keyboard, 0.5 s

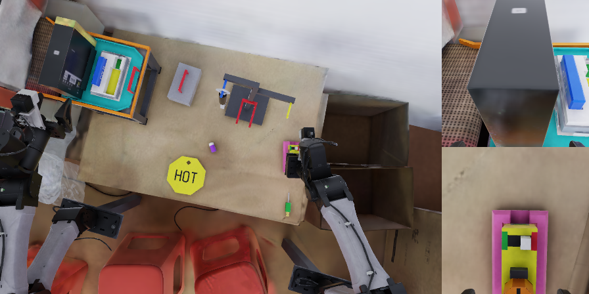R 234 923 23, -2 94 34, 100 3 0, 54. L -430 751 166, 15 39 91, 98 4 -18, 69. Camera 1010, 0 100 6, 100 0 0

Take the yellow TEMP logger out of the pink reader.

R> d1 f22 w7 k2 e1 l1 x1
